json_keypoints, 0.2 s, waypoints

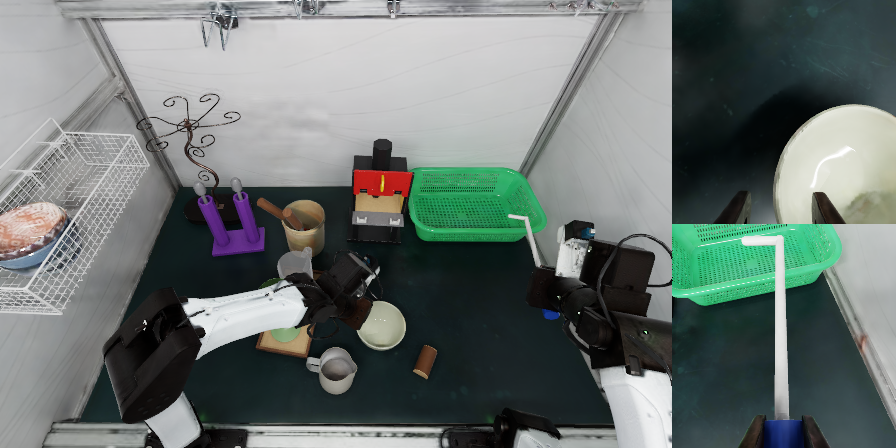R 243 -361 262, 73 -18 -66, -24 -97 0, 22. L 272 -33 82, 34 -43 -83, -63 -76 14, 37. Camera -78 14 792, 65 1 -76, 1 -100 -1
{"right": {"points": [155.1, -339.8, 341.3, 247.5, -340.8, 261.9, 237.6, -381.5, 262.0]}, "left": {"points": [231.1, 19.1, 182.2, 254.1, -54.4, 85.9, 290.0, -11.1, 78.2]}}

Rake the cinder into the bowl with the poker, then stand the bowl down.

{"right": {"points": [155.5, -340.1, 341.1, 244.8, -351.6, 261.1, 240.0, -371.0, 261.0]}, "left": {"points": [232.4, 15.5, 195.9, 260.7, -65.0, 107.1, 297.0, -23.6, 98.6]}}
